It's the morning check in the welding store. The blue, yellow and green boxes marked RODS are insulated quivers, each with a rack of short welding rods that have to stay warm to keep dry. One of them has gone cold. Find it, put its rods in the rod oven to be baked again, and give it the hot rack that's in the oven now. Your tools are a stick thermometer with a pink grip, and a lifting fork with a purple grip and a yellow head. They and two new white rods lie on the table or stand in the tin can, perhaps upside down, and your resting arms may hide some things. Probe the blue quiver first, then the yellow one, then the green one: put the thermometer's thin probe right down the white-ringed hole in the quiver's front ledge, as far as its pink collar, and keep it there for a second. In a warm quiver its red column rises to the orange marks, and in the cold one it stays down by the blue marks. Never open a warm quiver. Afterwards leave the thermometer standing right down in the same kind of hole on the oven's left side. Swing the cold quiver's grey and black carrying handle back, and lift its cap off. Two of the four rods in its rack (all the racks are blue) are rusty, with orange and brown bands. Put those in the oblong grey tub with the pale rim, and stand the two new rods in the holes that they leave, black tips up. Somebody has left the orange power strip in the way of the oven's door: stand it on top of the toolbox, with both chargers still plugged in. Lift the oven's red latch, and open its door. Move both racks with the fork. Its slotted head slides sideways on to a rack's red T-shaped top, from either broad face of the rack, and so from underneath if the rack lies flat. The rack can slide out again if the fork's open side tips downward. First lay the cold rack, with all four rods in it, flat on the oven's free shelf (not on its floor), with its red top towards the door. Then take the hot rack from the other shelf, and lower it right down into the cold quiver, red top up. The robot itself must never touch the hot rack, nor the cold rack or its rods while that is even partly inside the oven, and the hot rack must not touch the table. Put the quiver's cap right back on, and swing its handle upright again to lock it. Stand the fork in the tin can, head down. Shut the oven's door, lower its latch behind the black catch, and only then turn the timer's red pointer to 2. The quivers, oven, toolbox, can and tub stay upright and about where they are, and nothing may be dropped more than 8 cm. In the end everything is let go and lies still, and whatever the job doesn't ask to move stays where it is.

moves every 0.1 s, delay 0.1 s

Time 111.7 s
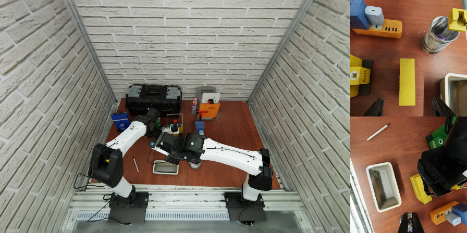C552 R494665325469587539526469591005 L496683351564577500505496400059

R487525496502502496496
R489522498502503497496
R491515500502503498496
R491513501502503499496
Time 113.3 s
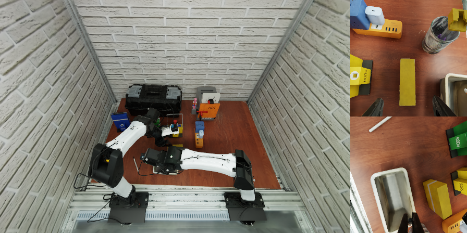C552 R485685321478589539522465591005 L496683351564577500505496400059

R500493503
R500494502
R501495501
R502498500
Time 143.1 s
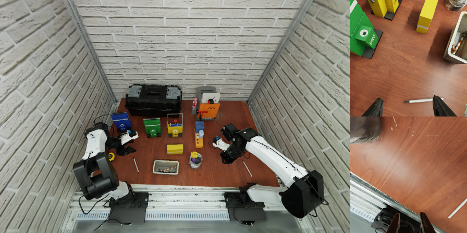C552 R573690323493600496581508559024 L443686344560577522538497408060

R537516496488503492500
R544518499487506492500
R534515496489503493500
R532515498489503494500
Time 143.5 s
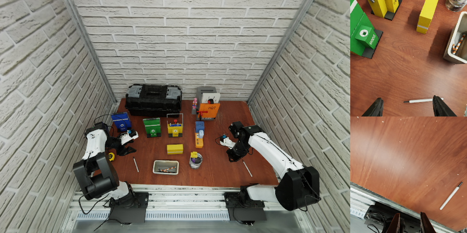C552 R584693326499599490586507550024 L443686344560577522538497408060

R533516501489504494500
R539518506488507493500
R531513506491504495500
R529513510492504495500
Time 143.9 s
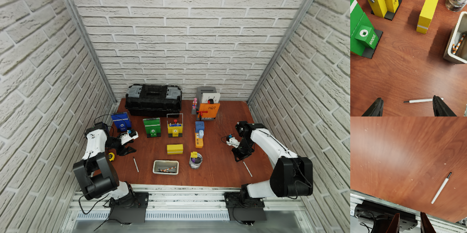C552 R596698328504598480591505541024 L443686344560577522538497408060

R528514511492504495500
R531517513491506495500
R527516510492505495500
R521516505493503496505
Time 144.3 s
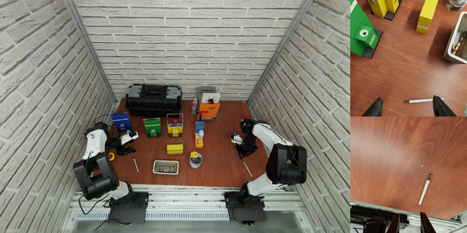C552 R605702333507596475594502533024 L443686344560577522538497408060

R515516500494502497500
R512516497494501498500
R509515495494501499500
R508514494494501500500
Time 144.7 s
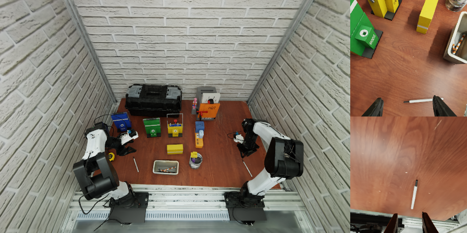C552 R608705335509596474595500530028 L443686344560577522538497408060

R506514493494501500500
R506514492494500500500
R505514491493500500500
R505514490493500500500
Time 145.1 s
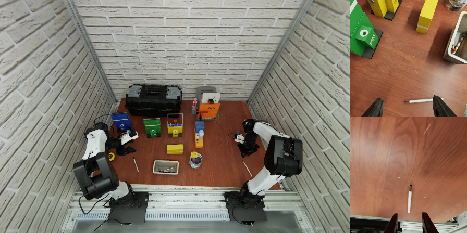C552 R610707337510596474596498528028 L443686344560577522538497408060

R503512488492500501500
R501510488493500501500
R500508487493499501500
R499508487493499501500
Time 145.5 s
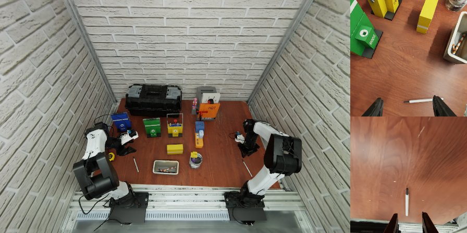C552 R611709337510596473596498527028 L443686344560577522538497408060

R499508486493499502500
R499508486493499502500
R499506487493499502500
R499504491495499501500
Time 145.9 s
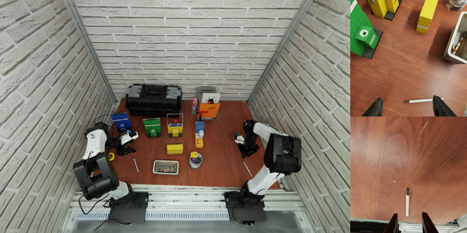C552 R611710335509595470596499528028 L443686344560577522538497408060

R499501494497499501500
R499499495
R499499496
R500499498
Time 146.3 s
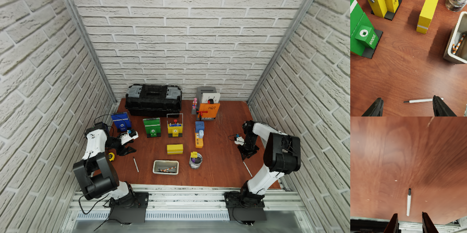C552 R611711334509594469596500529028 L443686344560577522538497408060

hold
hold
hold
hold
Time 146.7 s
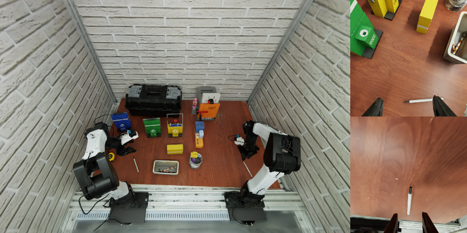C552 R611711334509594468596501529028 L443686344560577522538497408060

hold
R500504499500501500500
R501509497500502500500
R501513496
R502516499501503499500
R502512503502502499500
R502508506503502499500
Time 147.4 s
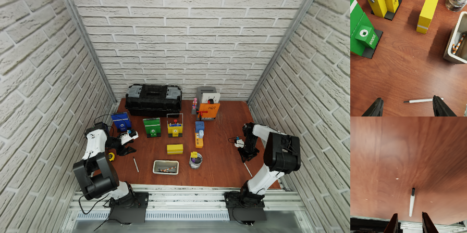C552 R611713331508593465596502527028 L443686344560577522538497408060

R502504507503502499500
R501503506503502499500
R501503506502502499500
R501503506503501499500
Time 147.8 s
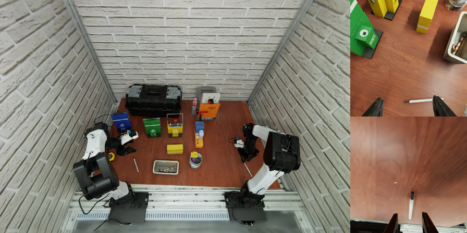C552 R611714331508593465596502527028 L443686344560577522538497408060

R501502505
R500501504
hold
R500500500500498500500
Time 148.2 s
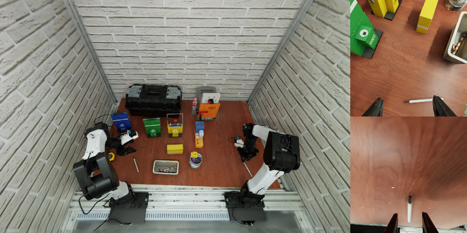C552 R612715332508594467597501526028 L443686344560577522538497408060

R500504498
R500509496
R501513495
R502515496
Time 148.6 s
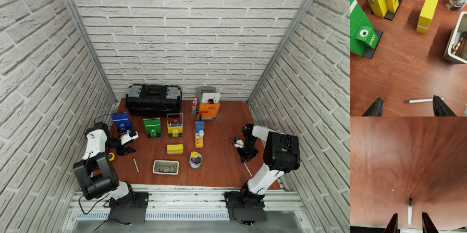C552 R612717332508594467597501526028 L443686344560577522538497408060

R502511498500499500500
R502507500501501500500
R502503502501500500472
R502501501500500500472
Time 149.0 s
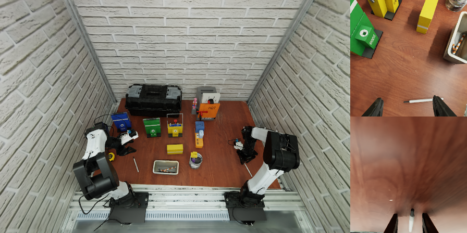C552 R612720331509594467597500526012 L443686344560577522538497408060

R501501500500500500489
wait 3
R500483500
R500466499
R500466499
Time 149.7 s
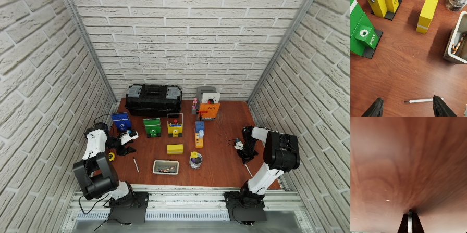C552 R612719331509594466597500526005 L443686344560577522538497408060

R500472500
R499483497
R498489496
R499490498
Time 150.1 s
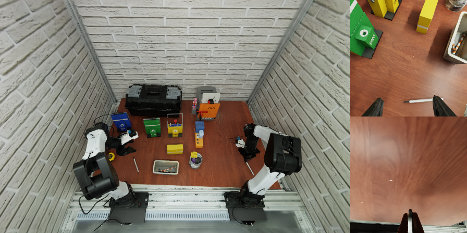C552 R612714331509594467597500526005 L443686344560577522538497408060

R499491499
R500491501
R500493502
R500496502
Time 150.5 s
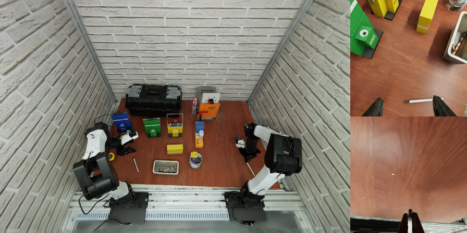C552 R612712330509594466597500526005 L443686344560577522538497408060

hold
hold
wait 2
R487494506505500501497 L498503511503496498500
R474488512510500501496 L496506523506492497500
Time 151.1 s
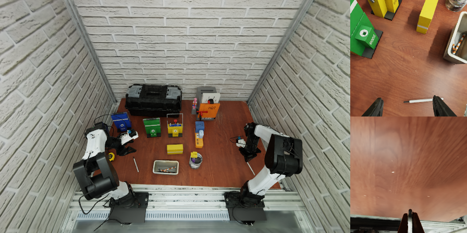C552 R612711330509594467597500525005 L443686344560577522538497408060

R464483516514501502496 L495509533508488495500
R470488512511502503497 L497508527506489495500
R470490511510504503497 L497506530508489493500
R467490512511504503496 L497504534509489493500
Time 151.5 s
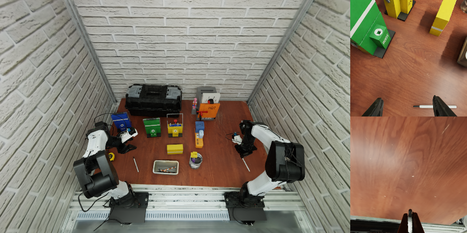C552 R603705335508598480596497527005 L441689351559574532547500412060

R461486516514504503497 L497506539511487491500
R469489514512504503497 L498504531509490493500
R470490516513505504497 L499501530510491492500
R468490520515505504497 L498497533511491491500
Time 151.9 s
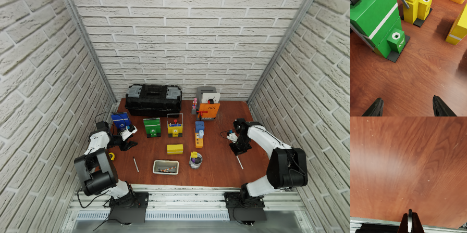C552 R594701337507599490596496526005 L440691359559569543556504417060

R460486525518504504497 L499498536512490489500
R468488522515504504497 L499498528510492491500
R469488524516505504497 L501494526510494490500
R467487525517505504497 L502490525512495488500
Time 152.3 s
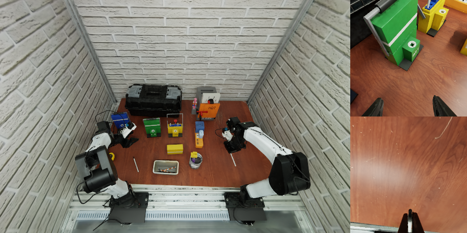C552 R584698341505600502597495525005 L439692366560561552563504423060

R459483528520504504497 L504489526513495487500
R468485525517504503497 L504492520510496489500
R470485528518506504497 L504488520511497489500
R468485529519506503496 L505485520512498488500
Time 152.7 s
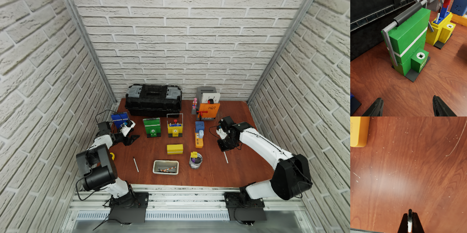C552 R574695344502599512597495526005 L440691370562552559567503426060

R460482531521505504496 L506485519513498486500
R467483528518504504496 L505487515511499489500
R469483530519506504496 L505485515512500488500
R467483530520506504497 L505482517513500488500
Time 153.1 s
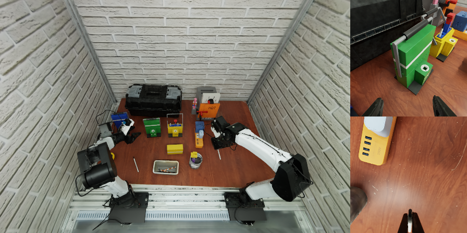C552 R564691348501597525597493524005 L441690374565540564570500429060

R458481532522505504496 L507482517514499486500
R466485529518504504496 L506484513512500490500
R467486531519506505496 L503484510510500494500
R465487531519506504496 L500483507509501498500
